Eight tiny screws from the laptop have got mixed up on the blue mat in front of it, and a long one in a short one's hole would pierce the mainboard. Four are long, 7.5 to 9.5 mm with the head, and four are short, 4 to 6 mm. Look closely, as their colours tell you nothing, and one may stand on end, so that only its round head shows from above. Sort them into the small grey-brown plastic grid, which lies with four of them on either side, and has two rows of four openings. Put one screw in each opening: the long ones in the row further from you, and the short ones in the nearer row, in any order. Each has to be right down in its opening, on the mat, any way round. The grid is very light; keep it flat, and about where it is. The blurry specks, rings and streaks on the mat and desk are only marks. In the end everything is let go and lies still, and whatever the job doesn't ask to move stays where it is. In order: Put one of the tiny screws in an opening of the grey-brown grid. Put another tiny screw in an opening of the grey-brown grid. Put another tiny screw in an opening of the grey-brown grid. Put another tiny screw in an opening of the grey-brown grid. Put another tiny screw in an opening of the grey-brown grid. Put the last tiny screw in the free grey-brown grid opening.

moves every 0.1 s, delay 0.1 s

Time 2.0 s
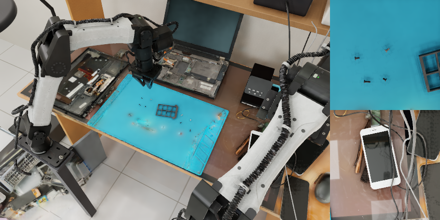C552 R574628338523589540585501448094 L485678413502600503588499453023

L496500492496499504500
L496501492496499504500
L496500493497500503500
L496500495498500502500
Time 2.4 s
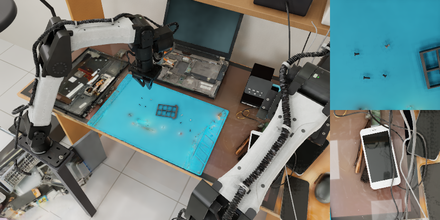C552 R574628338523589540585501448094 L485678412501600501589500454023

L497500497
hold
hold
hold
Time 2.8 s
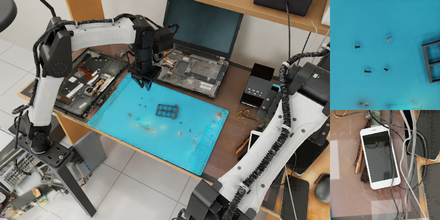C552 R574628338523589540585501448094 L484678411499600499589501454023

hold
L500502499500490500500
L499505498500480500500
L498510496500459499500
L497516495500443499500
L497520494501431498500
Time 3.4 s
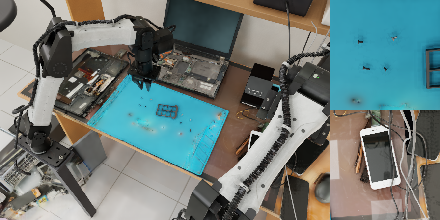C552 R574628338523589540585501448094 L483680410497600498597502475023

L501517497503424496500
L504514499505433494500
L507510502505443493500
L507504504505463493500
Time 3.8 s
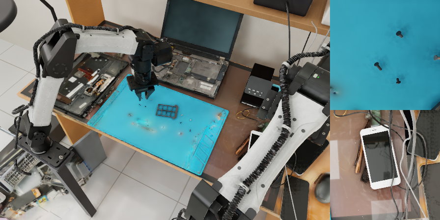C552 R574628338523589540585501448094 L481689408494600496592507539023

L508500505505478493500
L506497504504489494500
L504495503504494495500
L502493502503497495500
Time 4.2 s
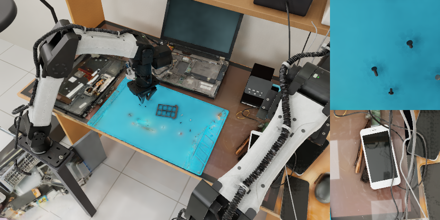C552 R574628338523589540585501448094 L482692408497600497580504560023

L501493501503498496500
L500492501503499496500
L501491501503500496500
L501491501503500497500
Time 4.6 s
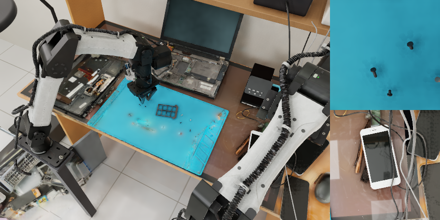C552 R574628338523589540585501448094 L482692408499600498579502562023

L502494502502500498500
L500498501
L499501501
L499502501
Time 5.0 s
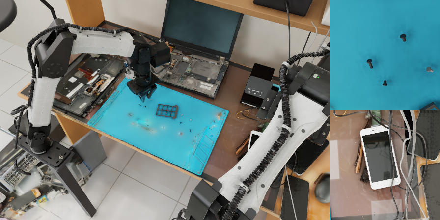C552 R574628338523589540585501448094 L483690408502600500578499562023

L499501501
L499501501
L499501501
L499501501
L499501501
hold
hold
L499501501
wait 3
L499510501
L498519501499501501500
L497524501
L498526502
L500525502499502501500
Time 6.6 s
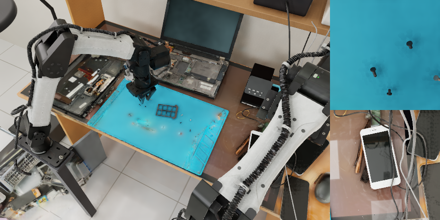C552 R574628338523589540585501448094 L482693408501600500578499562023

L501524502
L500523502
L499521501499502502500
L499519501499502502500
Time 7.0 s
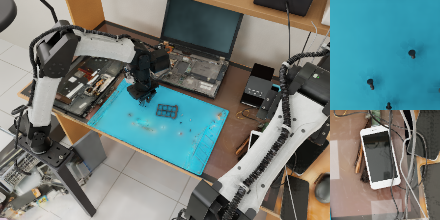C552 R574628338523589540585501448094 L482697408501600500578499562023

L499518501499502502500
L498517501499502502500
L497515500498502503500
L497514500498502503500
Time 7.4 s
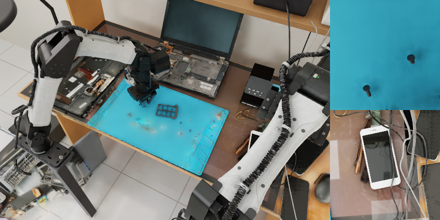C552 R574628338523589540585501448094 L482698408502600500578499562023

L497513500498502502500
L498512500499502502500
L498510500
L499506500
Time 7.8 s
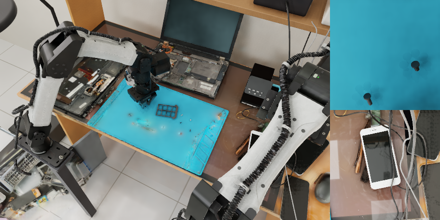C552 R574628338523589540585501448094 L482700408500600500579500561023

L499503500
hold
hold
L499501500500500500477
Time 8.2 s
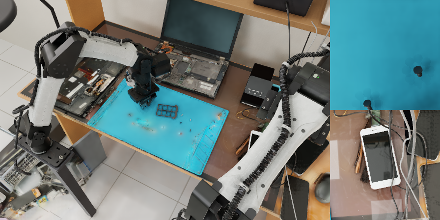C552 R574628338523589540585501448094 L482701408500600499580501560023

L499501500500500500477
L498501500499500501493
hold
L499492500
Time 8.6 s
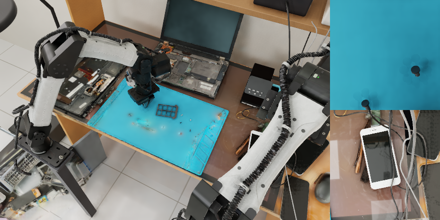C552 R574628338523589540585501448094 L482701408500600500580500560003

L499484500
L500477499
L501470499
L514470496500504500498
L524474491500507500498
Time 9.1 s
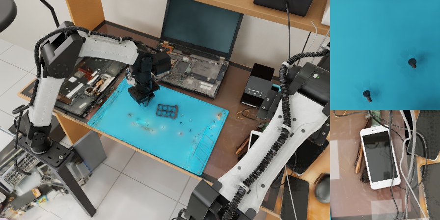C552 R574628338523589540585501448094 L483698409499600499580501560003

L536481484500513500498
L542490475499517502498
L539494472499518503498
L535493474499518502498
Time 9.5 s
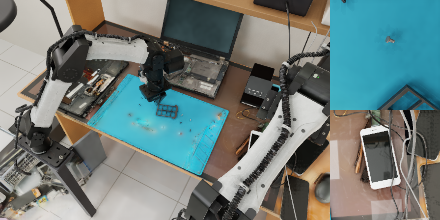C552 R574628338523589540585501448094 L496695405502600500587498549003

L522494480499515502498
L513496486499512502498
L503501491499507503498
L500504494499504503498
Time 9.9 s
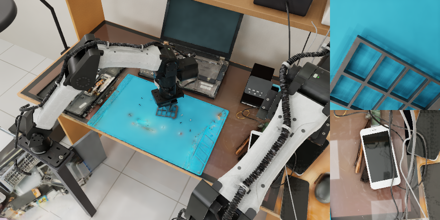C552 R574628338523589540585501448094 L504696400501600500593499536003

L500503496499502502498
L500502496
L501499496
L501497496
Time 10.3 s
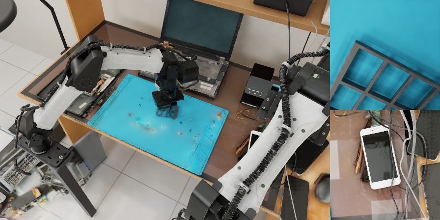C552 R574628338523589540585501448094 L504698399499600499594501534003

L501497496
L501497496
L501497496
L501497496
L501497496
L501497497
L501497498
L500498499
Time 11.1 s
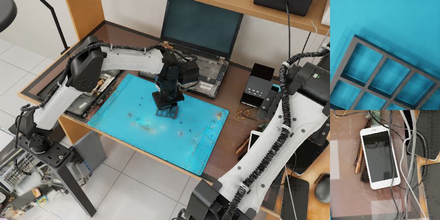C552 R574628338523589540585501448094 L504698399499600499594501533003

L500497500
L500497500
L501498500
hold
hold
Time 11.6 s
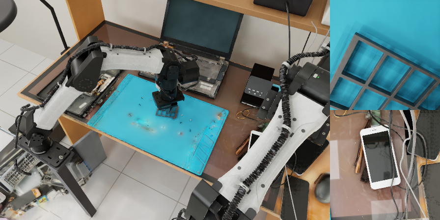C552 R574628338523589540585501448094 L504698399499600499594501533003

hold
hold
L500500500500500500520
L500500500500500500520
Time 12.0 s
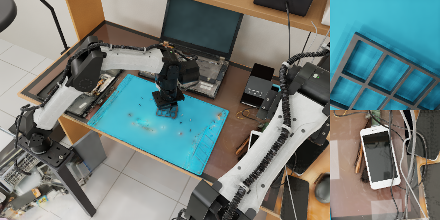C552 R574628338523589540585501448094 L504698399499600499594501533005

L500500500500500500514
hold
L501487500500500499500
L502474501501500497500
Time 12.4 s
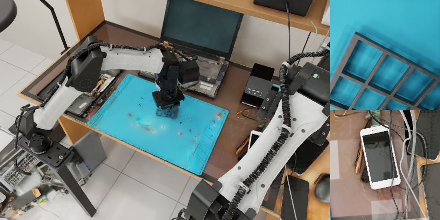C552 R574628338523589540585501448094 L504697399499600499594501533021

L501465502501502496500
L498462502501504496500
L492467508501517497500
L488472515502529496500
